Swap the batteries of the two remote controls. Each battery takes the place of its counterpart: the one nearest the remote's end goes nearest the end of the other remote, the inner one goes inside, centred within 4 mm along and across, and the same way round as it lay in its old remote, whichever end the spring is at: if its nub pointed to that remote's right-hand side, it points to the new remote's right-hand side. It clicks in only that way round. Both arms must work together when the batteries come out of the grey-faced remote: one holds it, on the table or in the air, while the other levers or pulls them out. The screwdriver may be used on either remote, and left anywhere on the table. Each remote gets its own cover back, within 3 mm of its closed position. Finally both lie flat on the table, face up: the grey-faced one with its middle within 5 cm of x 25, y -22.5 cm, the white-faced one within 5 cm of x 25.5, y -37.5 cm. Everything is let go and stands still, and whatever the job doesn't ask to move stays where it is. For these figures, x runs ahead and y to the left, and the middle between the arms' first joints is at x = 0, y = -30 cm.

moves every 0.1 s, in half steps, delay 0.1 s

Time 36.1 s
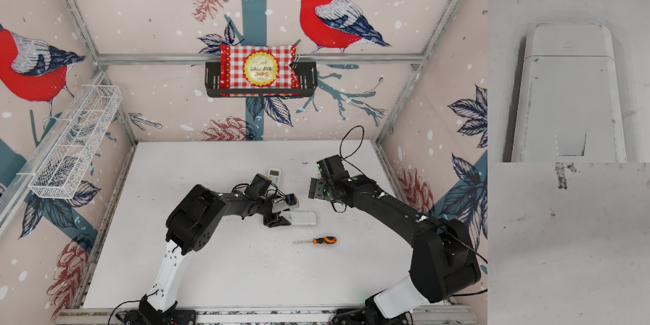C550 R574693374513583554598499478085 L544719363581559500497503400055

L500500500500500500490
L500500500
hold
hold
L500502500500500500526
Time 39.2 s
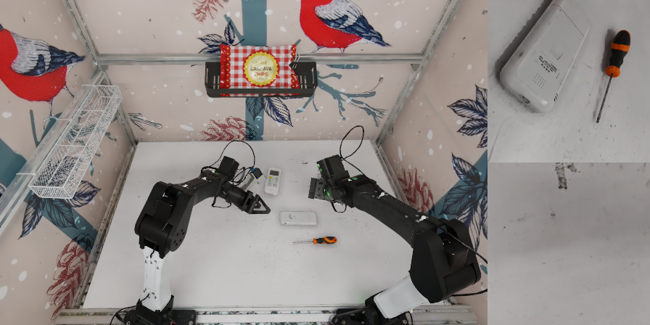C550 R574693374513583554598499478085 L520700361584551485533428439080

R444510519 L478440492453482486505
R433512522 L483446491460486488500
R432512521 L481448489460486488500
R436510522 L481448489460486488500
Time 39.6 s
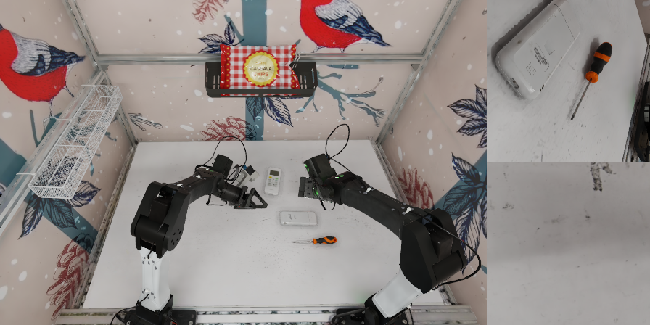C550 R564695377511583554598499481085 L517697361587547484537417458084

R442510520 L481448492464488487500
R441514519 L478448492464486487500
R441516516499506498500 L479448489462486487500
R446514515499506498500 L480450488464486487500
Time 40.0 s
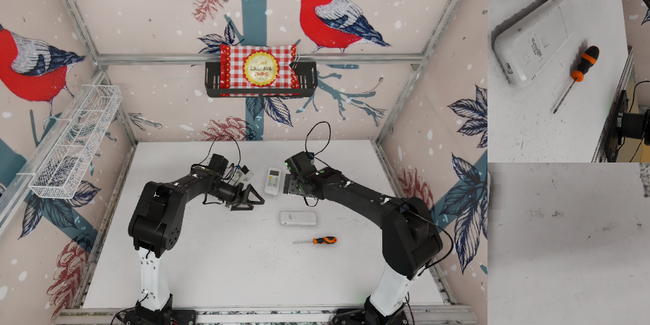C550 R552696382511583555598500481085 L514695362589543484539411476084

R441514516499506498500 L480450488463486489500
R440516517498506497500 L477454487460486488500
R447516517498506497500 L479456489463488489500
R444518513496506495500 L477456487460486488500
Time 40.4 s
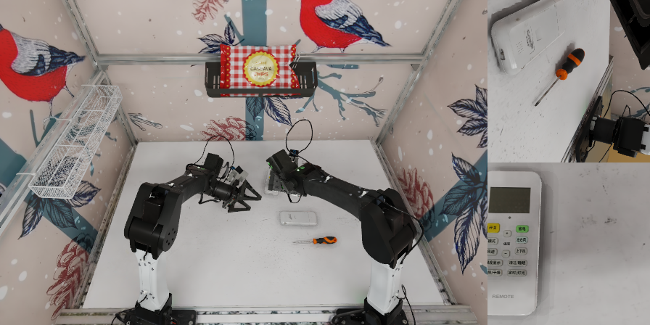C550 R538698387510582556598501481085 L511692362591539485538408496084

R447518511496506495500 L479456486460486488500
R449516513496504495500 L480454485461486490500
R474516503496504495500 L486458488473492488500
R501512494495504494500 L481456489467488488500
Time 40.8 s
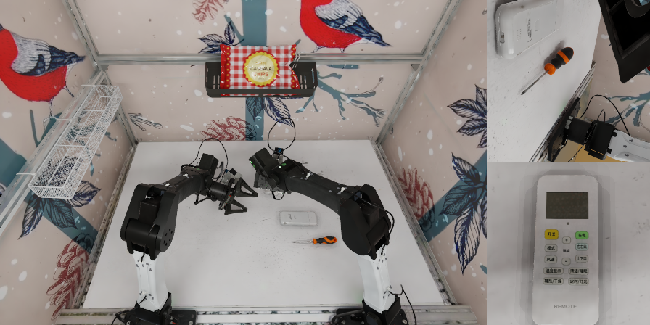C550 R527700390509582557598502481085 L508690361592536486537408513084

R517508492495506494500 L476456486459486489500
R516506495495504494500 L470452488450482489500
R515506496496504495500 L469448489449480487500
R513506497496504495500 L472452487449480487500
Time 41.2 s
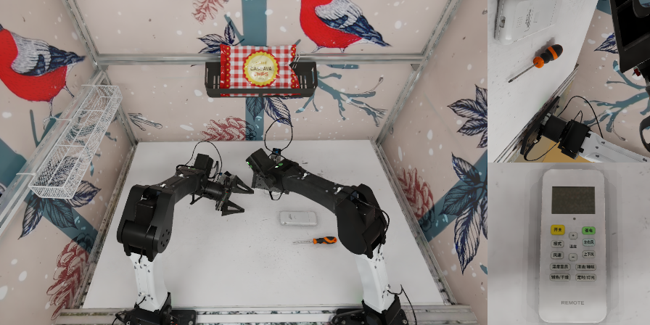C550 R527700389510582556598501480085 L505688361594532488534412534084

R515508496496504495500 L476454486452482487500
R513508497498502494500 L480454491459486487500
R513508497498502494500 L481456492464486487500
R513508497498502494500 L481458492464488487500
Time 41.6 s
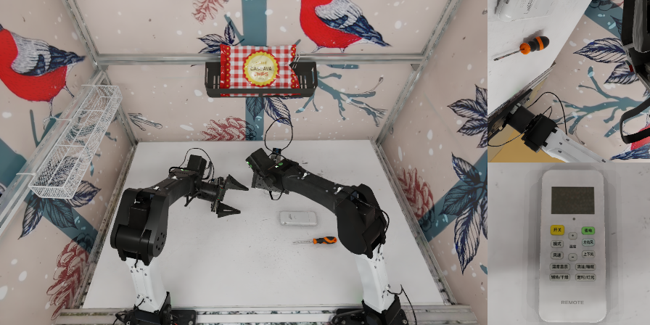C550 R527700389511582556598501480085 L502686361595529491529421555084

R513508497496502495500 L481458489466488489500
R513508497496502495500 L484460492473490488500
R513508497496502495500 L488464492481494489500
R513508497496502495500 L493468491488498489500
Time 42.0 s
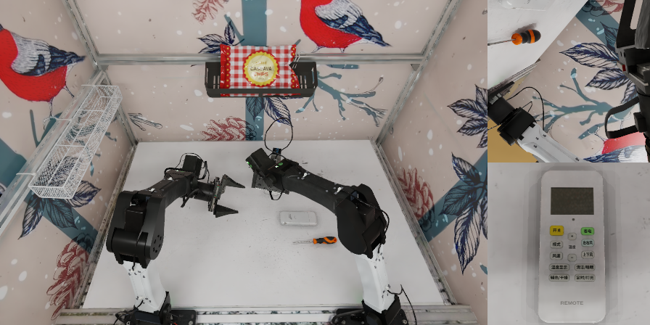C550 R527700389511582556598501480085 L499684360596527493525429566084

R513508497496502495500 L497470492494500489500
R510508497 L497472492496500488500
R509506498 L497472492497500490500
R504502499 L495472491497500490500
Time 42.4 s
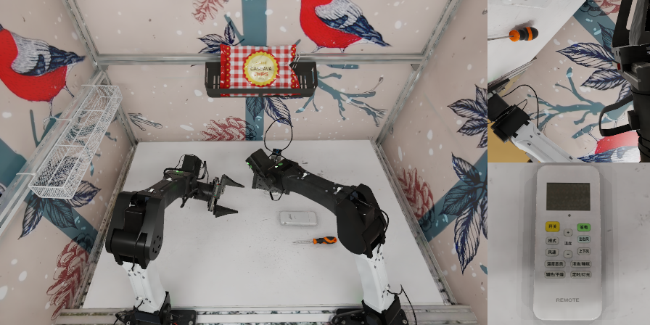C550 R528701389512583554598499479085 L500684361596526493524431568084

R504500502 L494470492498500491500
L495470491498500491500
L495472491498500491500
L495472491498502491500
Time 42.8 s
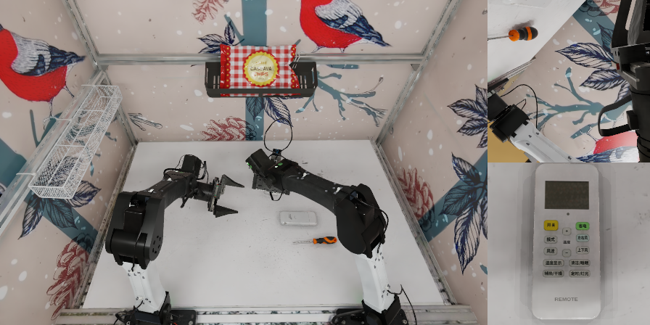C550 R528701389512583554598499479085 L500684361596526493524431568084

L494472492500502490500
L495474494500502490500
L495472494500500490500
L495472494500500490500
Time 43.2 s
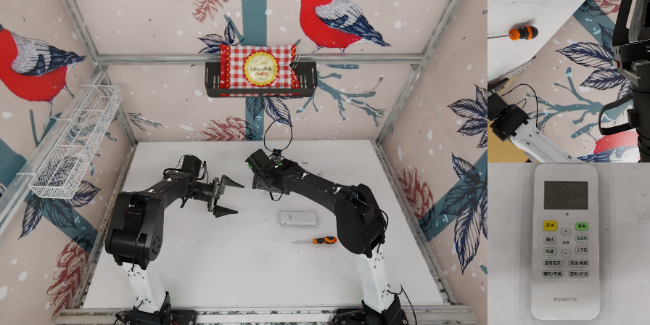C550 R528701389512583554598499479085 L499684360596526493524431568084

L495472494498500491500
L495472494498502491500
L495472494500502490500
L495472494500502490500
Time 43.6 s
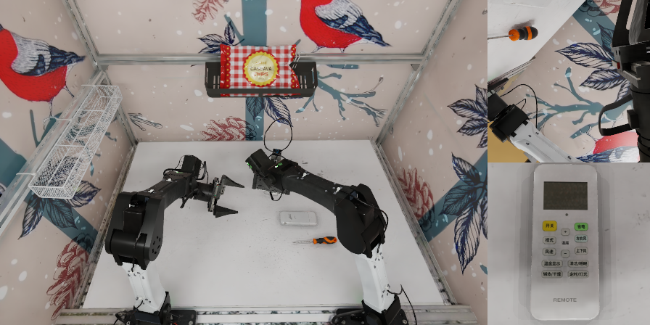C550 R528701389513583554598499479085 L499684360596526493524431568084

L496470495500502490500
L496470495500502490500
L496470495500500490500
L496470495500500490500
L496472495500502490500
L495472494500502490500
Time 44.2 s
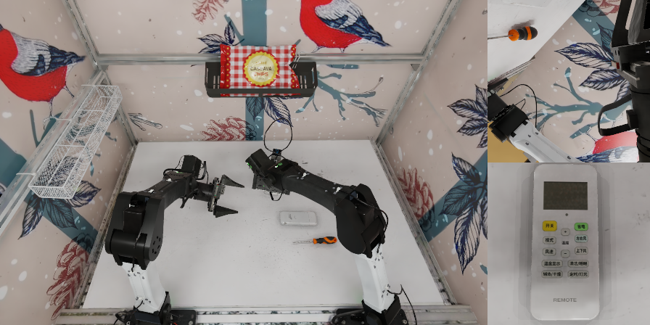C550 R528701389513583554598499479085 L500684361596526493524431568084

L495472491500502490500
L495472494498502491500
L495472494498502491500
R502522516 L495472494500502490500
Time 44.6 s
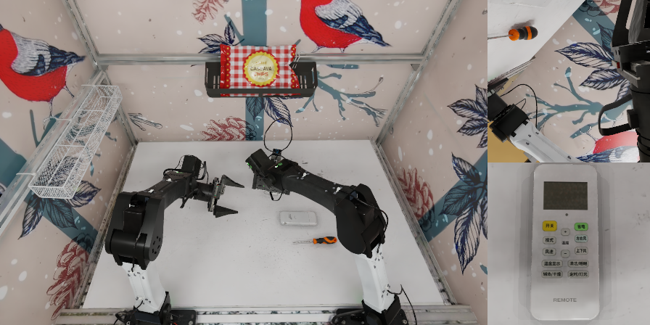C550 R528701389513583554598499479085 L499684360596526493524431568084

R506542533 L496470495500500490500
R510560548501502502505 L496470495500500490500
R512564557501502502505 L496470495500502490500
R504538543 L495472494500502490500
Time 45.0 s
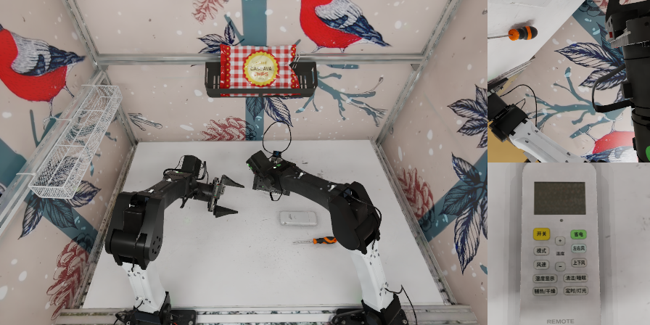C550 R531710393516584552597496477089 L500684360596526493524431568084

R495526542507496505500 L495472494500502490500
R491520537507494505500 L495472494500502490500
R490518533505496506500 L495472494500502490500
R496524531504496505500 L495472494500502490500
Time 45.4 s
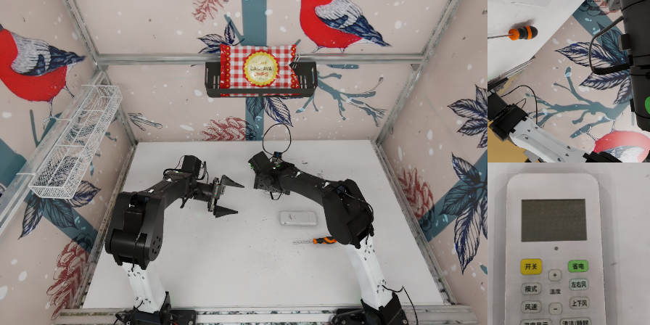C550 R531714398516583553597497476090 L500684360596526493524431568084

R498522527 L495472494498500491500
R496518524501496504500 L495472494498500491500
R492512519501496504500 L495472494498500491500
R492510516501496504500 L495472494500502490500
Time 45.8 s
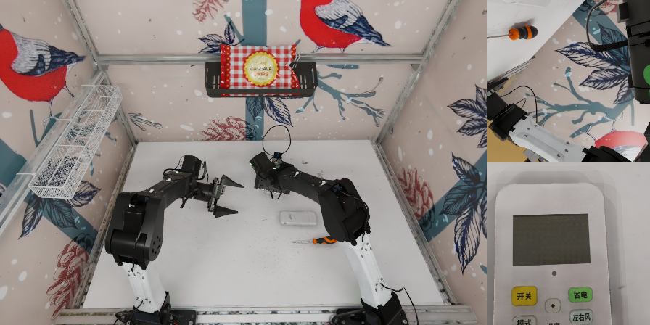C550 R532719401517583554597496476090 L500684360596526493524431568084

R494512515501494504500 L495472494500502490500
R495514517501494504500 L495472494500502490500
R496516518499496506500 L495472494500502490500
R495514517499496506500 L495472494500500490500
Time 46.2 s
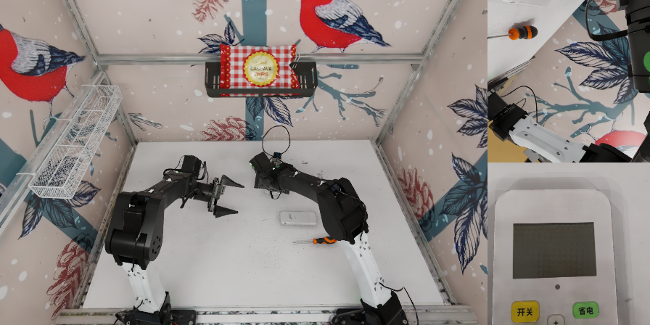C550 R533721403517583554597496476090 L500684360596526493524431568084

R492508512501496507500 L495472494498500491500
R492508506499494506500 L495472494498500491500
R492506503499494506500 L495472494498502491500
R492508503498494504500 L495472494500502490500
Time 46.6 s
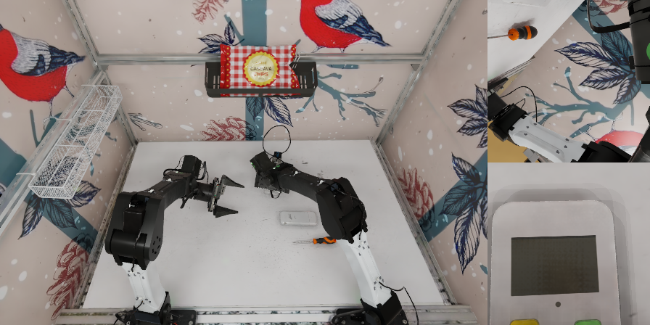C550 R532721404516582555597497476090 L500684360596526493523431568084

R493508501498496504500 L495472494501502492500
R494508502498496504500 L496472495501502492500
R494508502498496504500 L496472495500500490500
R494506502498496504500 L496470495500500490500
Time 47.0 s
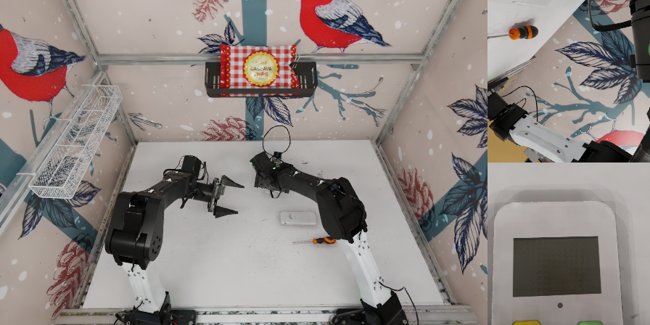C550 R532721404516582555597497476090 L499684360596526493524431568084

R494506502498496504500 L496470495500500490500
R494506502498496504500 L495472494498502491500
R493506501498496504500 L494472492498502491500
R494506502498496504500 L495472491498502491500
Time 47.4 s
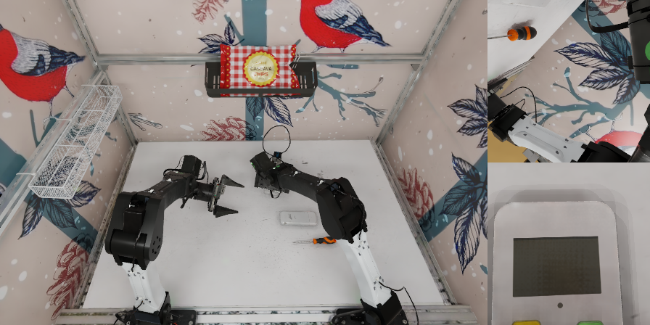C550 R532721404516582555597497476090 L500684360596526493523431569084

R494506502498496504500 L495470494501502492500
R496506501 L496470495501502492500
R496506501 L496470495501502492500
R496506501 L495470497501500492500
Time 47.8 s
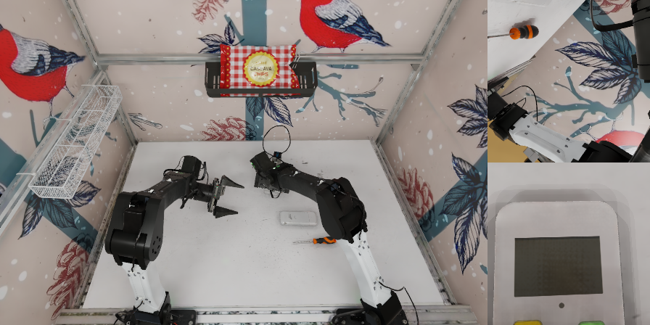C550 R532721404516582555597498476090 L499684360596526493524431569084

R496506501 L495470497501500492500
R496506501 L495470497501500492500
R496506501 L495470497501500492500
R496506501 L495470497501500492500
R497506500 L495470497501500492500
R497506500 L495470497501500492500
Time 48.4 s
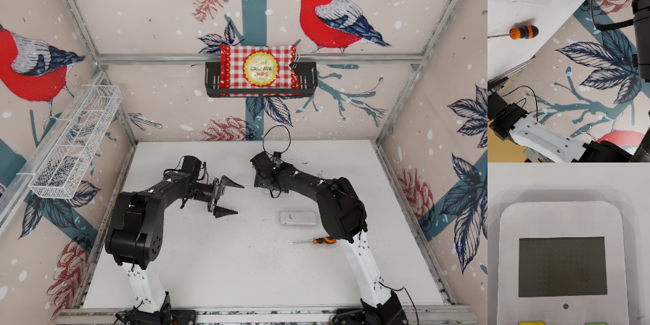C550 R532721404514583555597498477090 L499684360596526493524431569084

R499504498 L495470497501500492500
R502504499 L496474495501502492500
R500504497 L499482496499502493500
R502504499 L500492497
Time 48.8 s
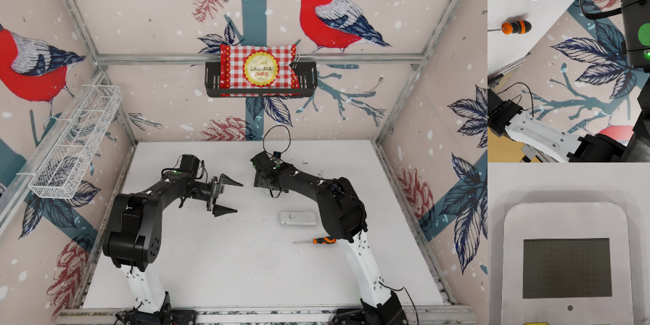C550 R531721404513583555597499477090 L499681360597523493522430568084

R500504497 L500494497
R500504497 L502496499
R502504499
R502504499
R500504497500500500460
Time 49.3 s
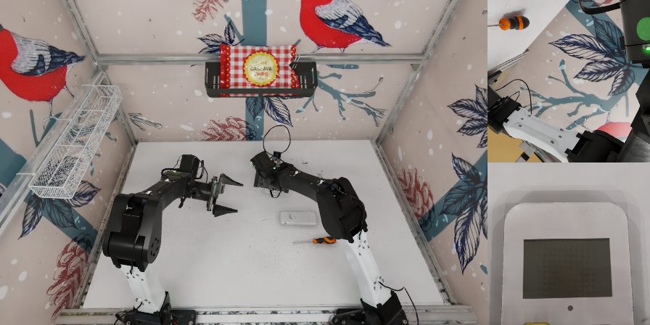C550 R531721404513583555597499477090 L499681360597523493521430568084

R500504497500500500460
R502504496499500498470
R502504496499500498488
R503504498499500498488
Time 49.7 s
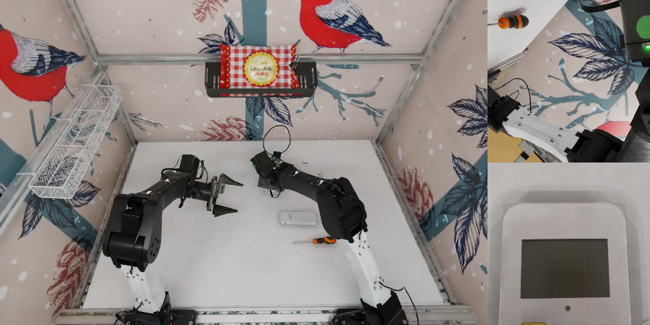C550 R531721405513583555597499478054 L499680360597522493521430568084

R502504496499500498488
R502474496
R502444496
R502442496
R499418493507492499490
R499400486514484499490
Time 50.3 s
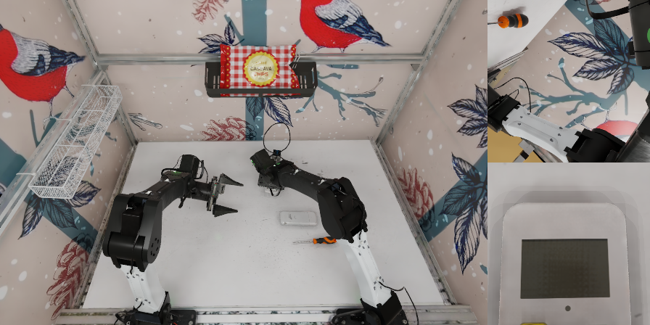C550 R531719404514583553598498478054 L499680360597522493521430568084

R499404486516484500490
R492402486527476502490
R484414487535468503490
R484430477541460501490
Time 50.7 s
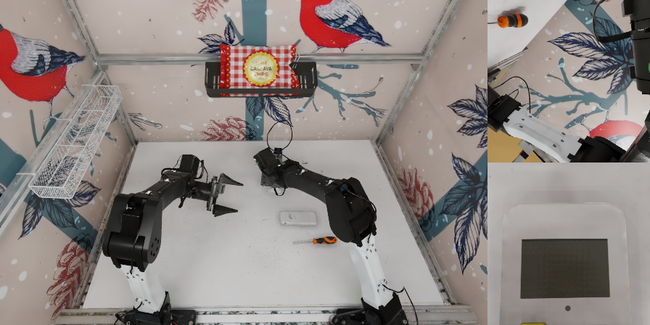C550 R534713401512581557599496486054 L499680360597522493521430568084

R474428480545454502490
R463418489552452505490
R456408496555450508490
R456404496556450509490
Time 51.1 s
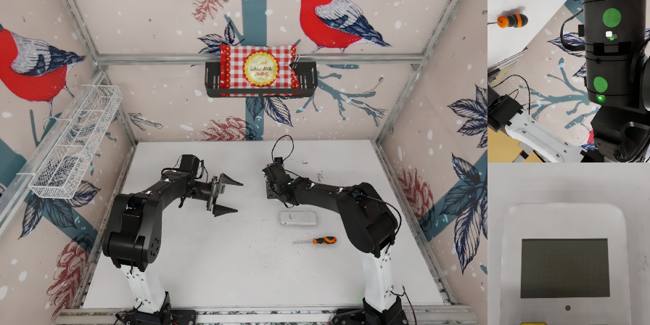C550 R535713393500573568599491509054 L499680360597522493521430568084

R455404492556450509490
R456404489556450509490
R454402488556448509490
R456400486557448511490
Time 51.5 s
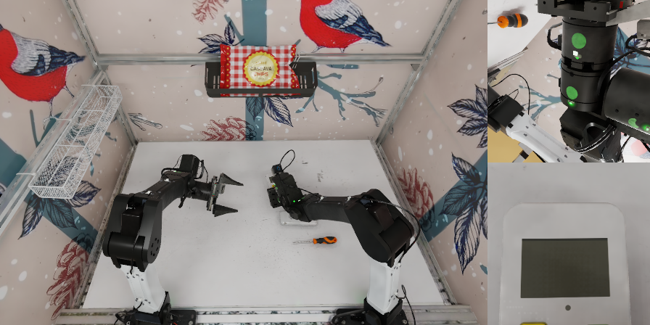C550 R534711388484562576594486531054 L499680360597522493521430568084

R456400484557448511490
R461398483558448512490
R461396480558448512490
R464396480558448512490
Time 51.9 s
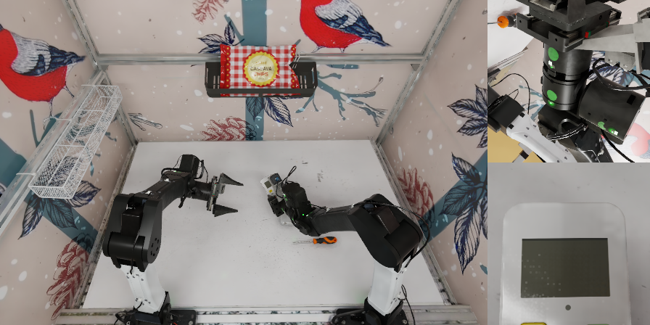C550 R530710382465551579583479551054 L499680360597522493521430568084

R468394479560450511490
R467392475560448511490
R468394469558448512490
R468396466558446512490
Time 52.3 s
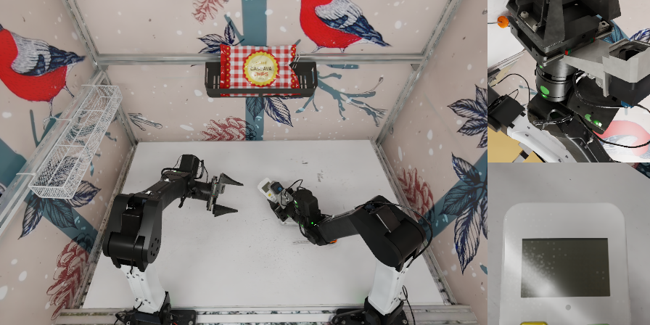C550 R529707379449540576572471563054 L499680360597522493521430568084

R470398465558446512490
R471404460559446510490
R472412456557446508490
R473424450553444506490
